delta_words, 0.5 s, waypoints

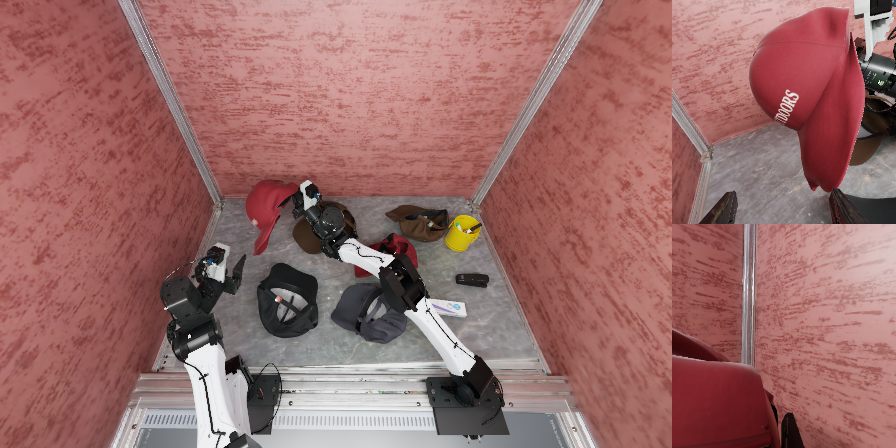R -135 607 646, -64 -39 66, 72 -4 69, 3. L -269 621 395, 23 12 97, 94 22 -25, 54. Camera 890, 1 77 63, 100 -1 0

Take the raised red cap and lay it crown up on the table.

R right 4 up 10 near 1 tipaway 1 tipleft 2 close 3 L right 0 tipaway 0 close 1
